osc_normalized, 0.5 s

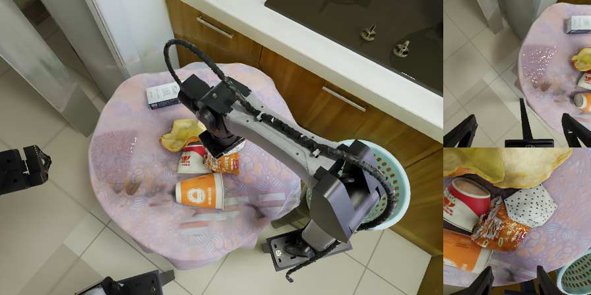R 281 -98 124, 4 -7 -100, 34 -94 8, 47. L 276 294 300, 45 -1 -89, -1 -100 0, 93. Camera 41 -23 806, 33 -9 -94, -26 -97 0

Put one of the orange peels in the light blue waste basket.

[0.269, 0.679, -0.115, -0.072, 0.028, 0.384, 0.21, 0.000, 0.000, 0.000, 0.000, 0.000, 0.000, -1.00]
